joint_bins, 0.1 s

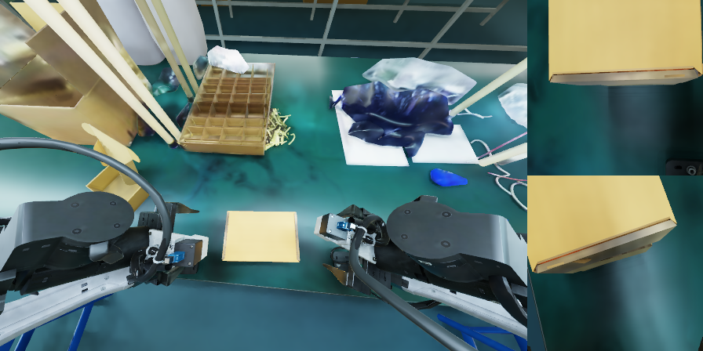R joints 64 45 56 -72 -5 -5, 64 -140 207, 13 48 -87, 95 -32 -3, 91. L joints -59 41 55 -75 5 34, 73 164 207, 18 -47 -87, -98 1 -20, 92. Camera 66 4 554, 39 1 -92, 2 -100 -1

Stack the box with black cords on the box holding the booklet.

done
